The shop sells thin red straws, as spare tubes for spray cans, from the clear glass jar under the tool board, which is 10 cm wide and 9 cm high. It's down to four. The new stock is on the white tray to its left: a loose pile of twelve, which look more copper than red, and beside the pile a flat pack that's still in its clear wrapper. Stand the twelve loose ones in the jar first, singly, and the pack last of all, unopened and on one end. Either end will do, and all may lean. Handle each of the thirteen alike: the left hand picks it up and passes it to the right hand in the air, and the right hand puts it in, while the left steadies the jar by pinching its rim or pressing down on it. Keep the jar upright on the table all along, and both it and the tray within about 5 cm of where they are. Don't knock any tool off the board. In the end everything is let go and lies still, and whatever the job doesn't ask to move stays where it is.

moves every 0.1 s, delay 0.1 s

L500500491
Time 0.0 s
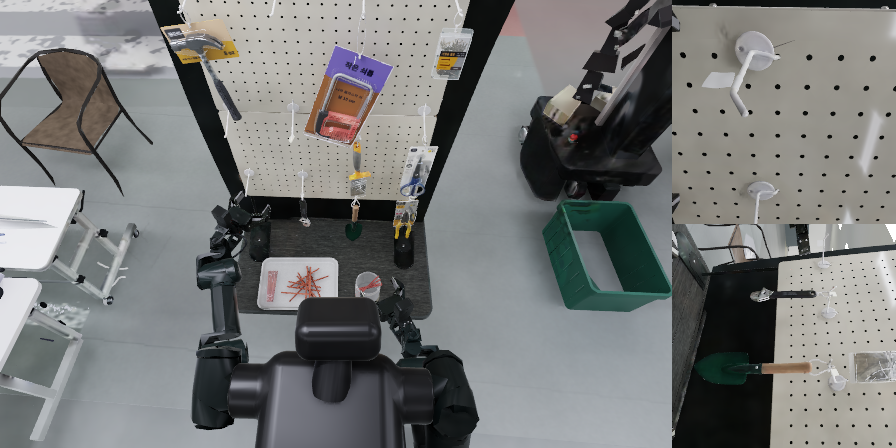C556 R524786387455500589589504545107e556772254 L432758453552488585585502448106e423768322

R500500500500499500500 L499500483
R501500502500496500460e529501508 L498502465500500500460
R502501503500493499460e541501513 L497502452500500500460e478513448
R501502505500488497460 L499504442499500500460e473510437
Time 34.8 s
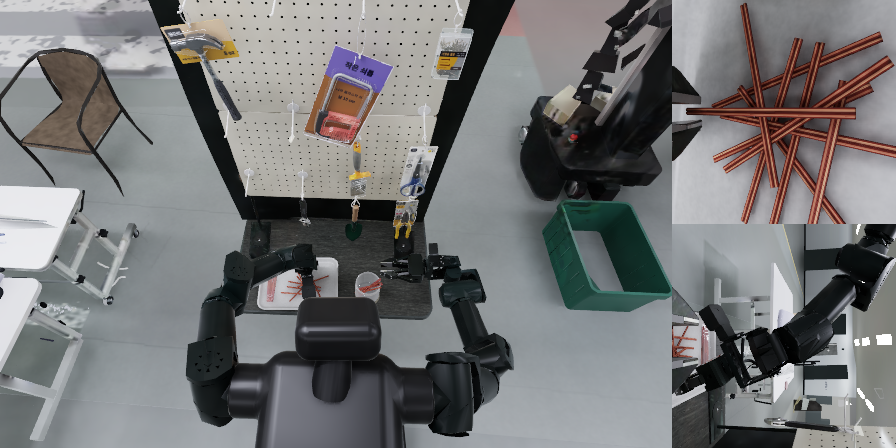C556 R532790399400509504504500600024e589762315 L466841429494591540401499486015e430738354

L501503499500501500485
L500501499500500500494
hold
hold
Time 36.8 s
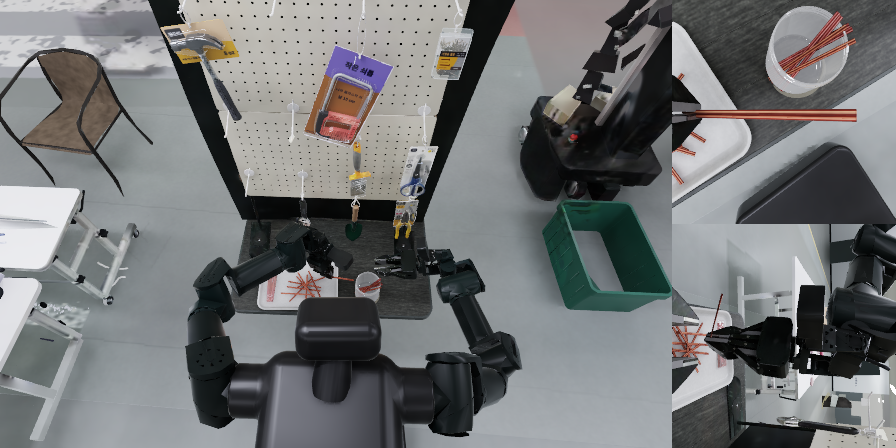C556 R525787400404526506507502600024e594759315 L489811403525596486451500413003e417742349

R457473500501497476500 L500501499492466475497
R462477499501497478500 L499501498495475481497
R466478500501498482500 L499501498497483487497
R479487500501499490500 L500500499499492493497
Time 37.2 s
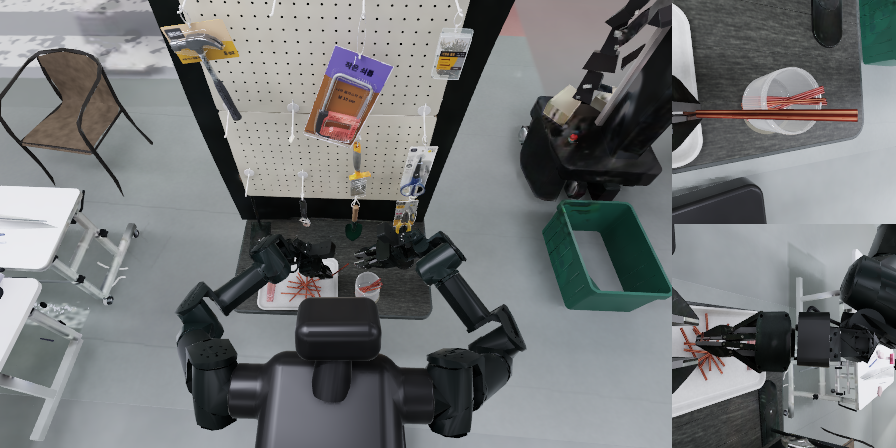C556 R510779401418557504506501600024e595752323 L490811402558581495491500400003e408751338

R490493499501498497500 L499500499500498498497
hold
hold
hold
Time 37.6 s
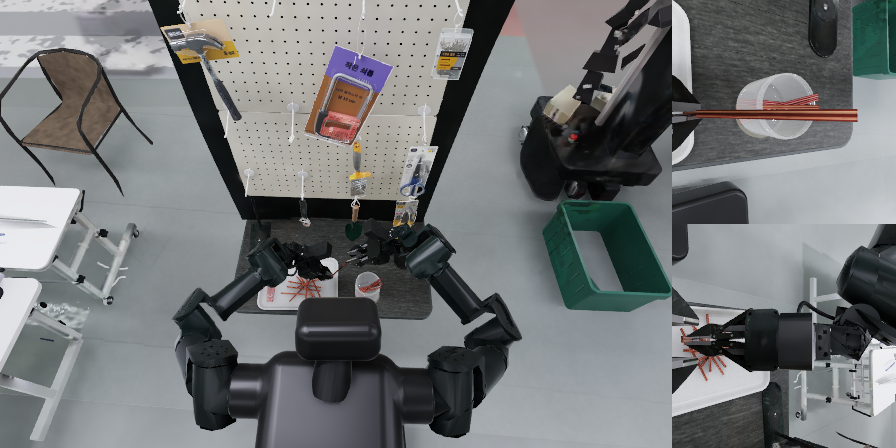C556 R506777401421561504505500600024e593750328 L490811402561579497495500400003e407752335

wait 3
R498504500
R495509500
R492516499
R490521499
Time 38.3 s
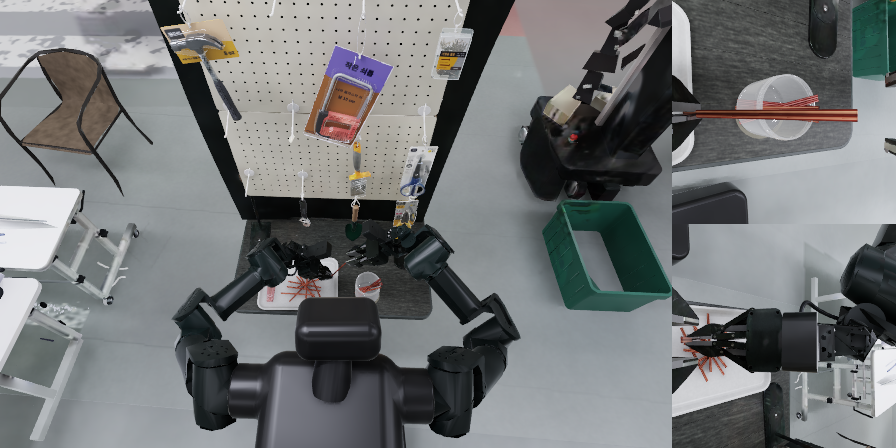C556 R505779401421561504504500600024e592751328 L490811402561579497495500400003e407752335

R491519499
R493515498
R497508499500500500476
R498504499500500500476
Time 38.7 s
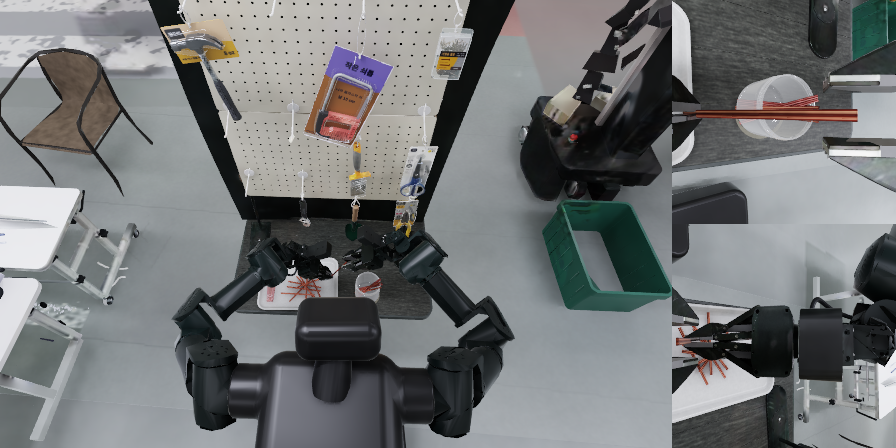C556 R502785401421561503504500600019e590753327 L490811402561579497495500400003e407752335

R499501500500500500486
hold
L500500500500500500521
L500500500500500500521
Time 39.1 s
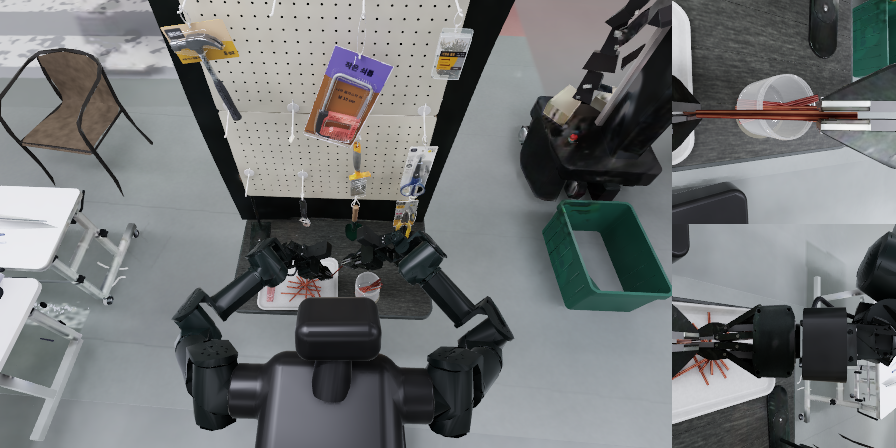C556 R502786401421562503504500600003e590753327 L489811402561579497495500400003e407752335

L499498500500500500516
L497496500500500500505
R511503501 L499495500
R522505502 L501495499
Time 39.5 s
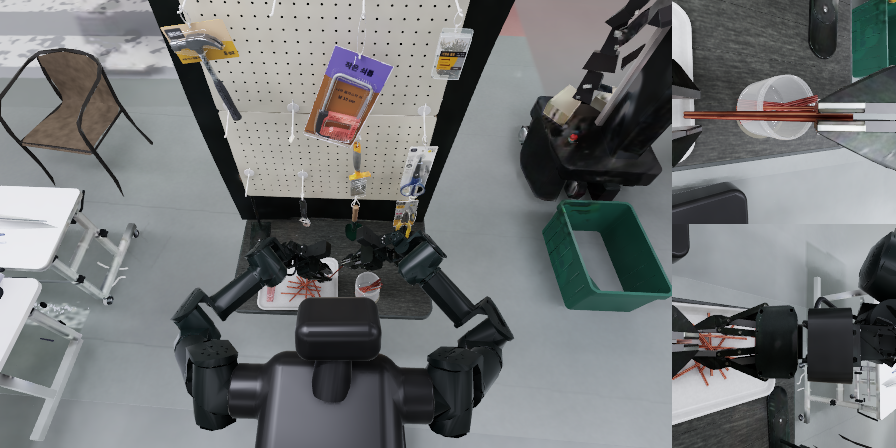C556 R502786400421561503504500600003e590753327 L489810402561579498496500400023e407752335

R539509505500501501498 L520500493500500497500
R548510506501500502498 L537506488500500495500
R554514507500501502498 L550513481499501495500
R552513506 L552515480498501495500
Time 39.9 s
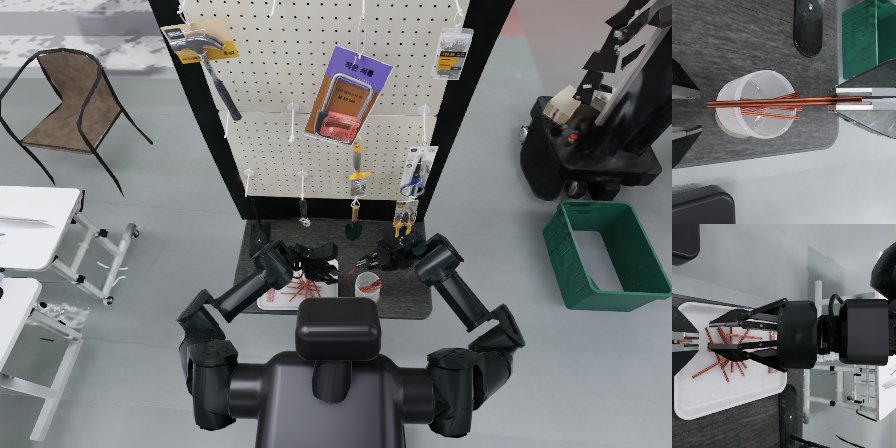C556 R517789402420559502502499600003e596752323 L498811400564576499496501400023e411755334

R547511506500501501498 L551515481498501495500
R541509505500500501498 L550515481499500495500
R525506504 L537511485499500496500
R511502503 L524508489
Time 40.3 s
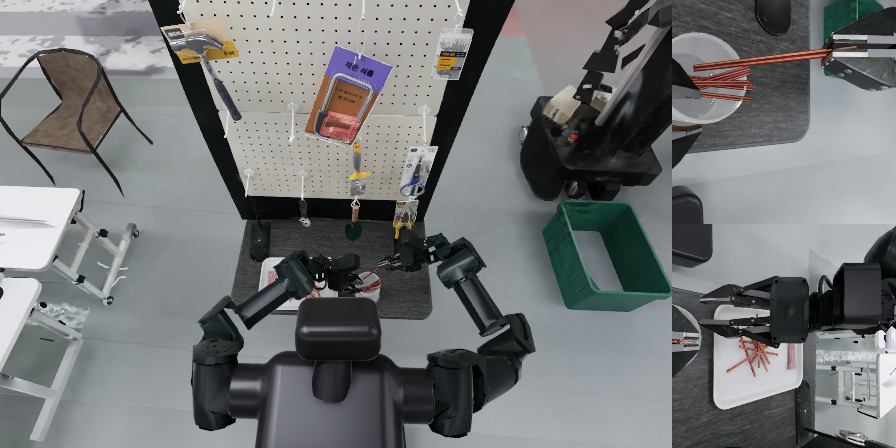C556 R533794403419558501502500600003e600750320 L518816393570572498497500400023e421760334

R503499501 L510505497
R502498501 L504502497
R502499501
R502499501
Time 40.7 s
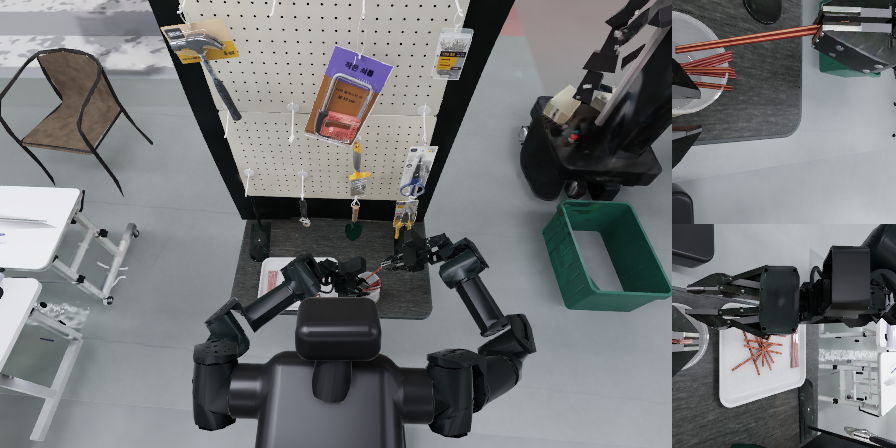C556 R535794403418558502502500600003e600750320 L522817391571571497496499400023e425761333

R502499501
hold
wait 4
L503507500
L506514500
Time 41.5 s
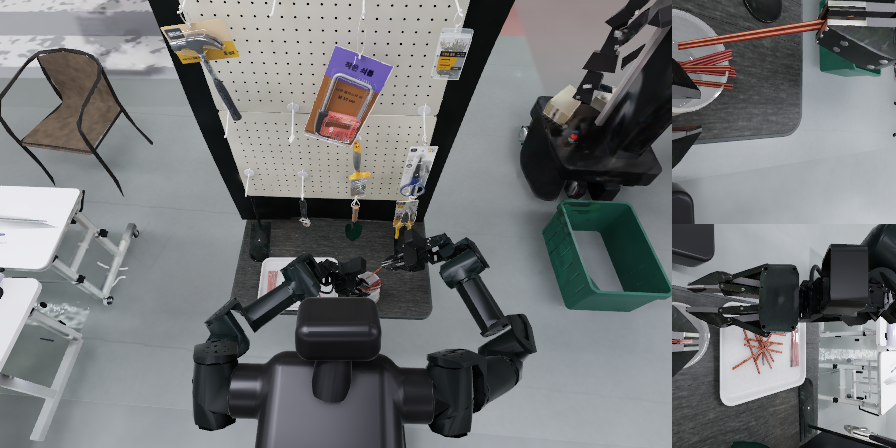C556 R535794404419558502502500600003e600750320 L522817391570571497496499400023e425761333

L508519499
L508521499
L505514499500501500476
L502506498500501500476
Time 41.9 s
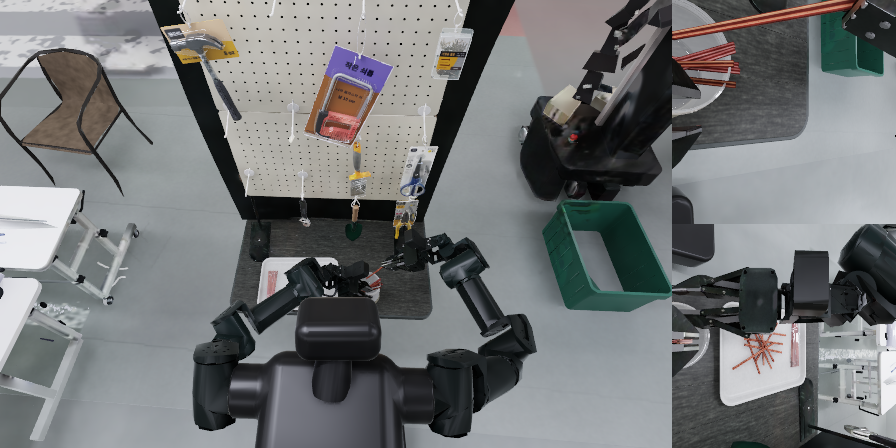C556 R535794404419558502502500600003e600750320 L525824392570571497496500400023e429762333

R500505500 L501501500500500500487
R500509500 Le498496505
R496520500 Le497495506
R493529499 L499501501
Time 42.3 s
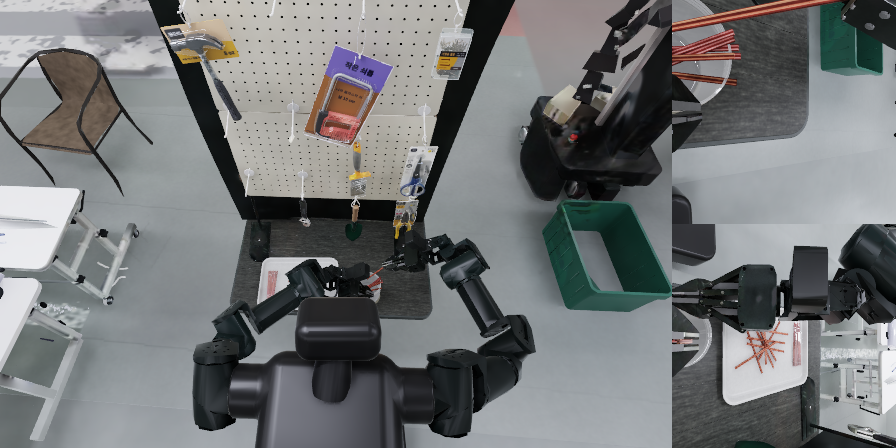C556 R536796404419558502502499600003e599751320 L526825391571571497496500400004e429762333

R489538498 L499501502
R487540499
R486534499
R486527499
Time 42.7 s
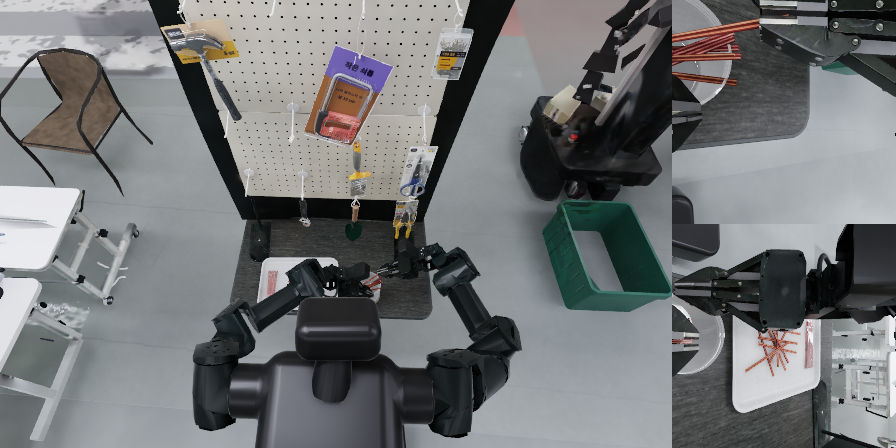C556 R532808404419558502502499600003e594755321 L525825391570571497496500400004e429762334

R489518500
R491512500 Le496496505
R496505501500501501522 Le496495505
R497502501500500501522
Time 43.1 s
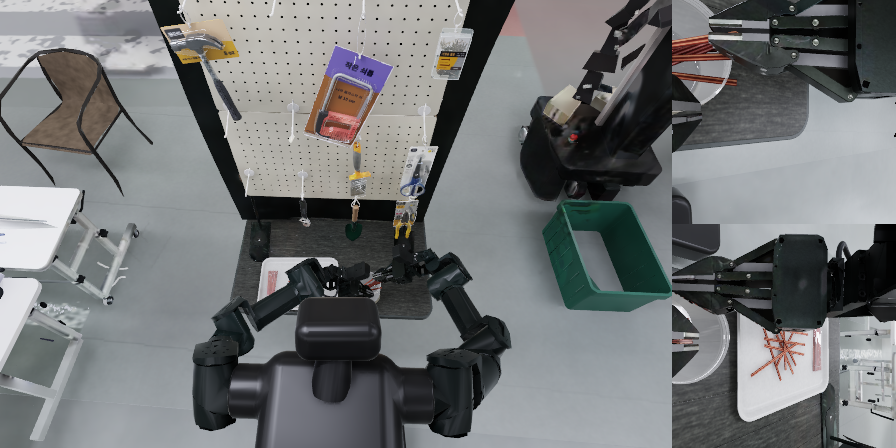C556 R528817404418558502503500600005e589758323 L526825391571571497496500400004e428761335

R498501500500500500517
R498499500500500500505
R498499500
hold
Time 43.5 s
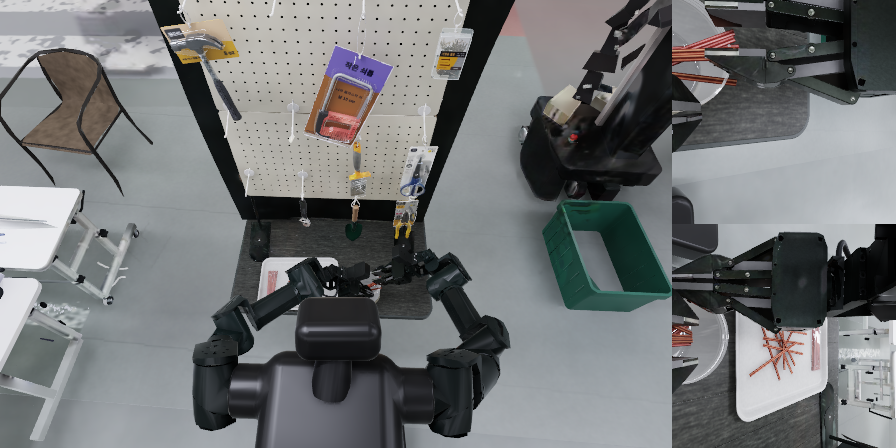C556 R528817404418557502503500600024e588758323 L525825391570571497496500400004e428760336

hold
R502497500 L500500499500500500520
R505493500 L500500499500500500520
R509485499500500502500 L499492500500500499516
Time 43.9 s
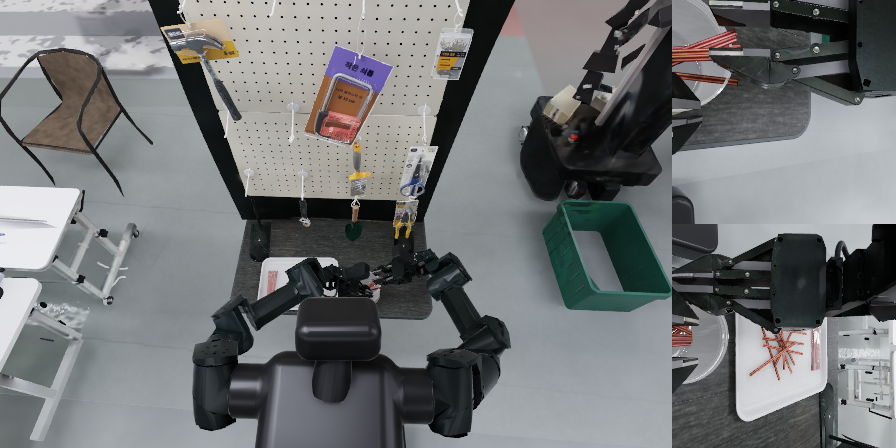C556 R528817404418557502503500600024e589758323 L525826391570571497496500400013e428760336

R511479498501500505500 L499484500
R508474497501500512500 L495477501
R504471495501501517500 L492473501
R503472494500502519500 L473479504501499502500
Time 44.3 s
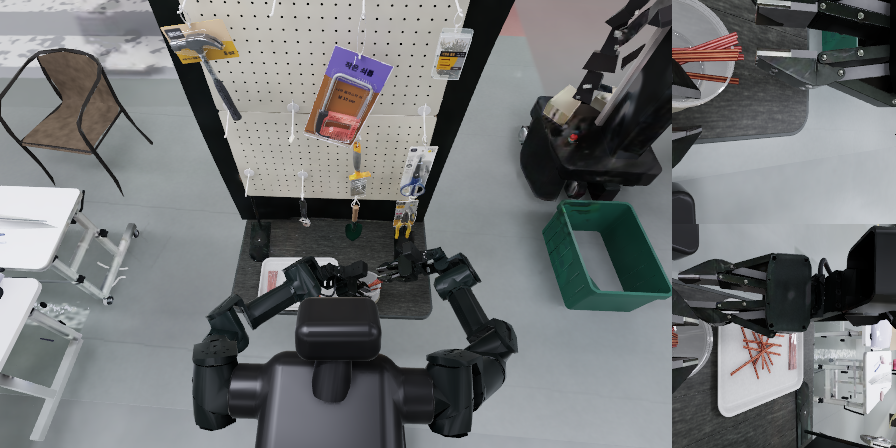C556 R531807403411546503503499600024e592757320 L523821390570571497496499400023e423759335

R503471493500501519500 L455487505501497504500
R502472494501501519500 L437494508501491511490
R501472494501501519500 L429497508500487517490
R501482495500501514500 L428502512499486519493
